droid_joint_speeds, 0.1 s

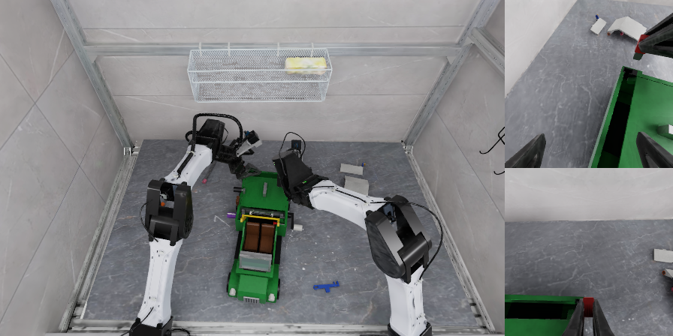R joints 35 119 87 -10 35 23, 499 -71 143, 82 -13 -55, -11 -99 6, 9. L joints -13 141 125 -41 46 49, 544 61 128, 21 -79 -57, -97 -25 -1, 89. Camera -111 65 899, 63 0 -78, 0 -100 0

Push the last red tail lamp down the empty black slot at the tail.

[0.01, -0.01, 0.00, 0.00, 0.02, -0.01, 1.00, 0.00, 0.00, 0.00, 0.00, 0.00, 0.00, 0.04]
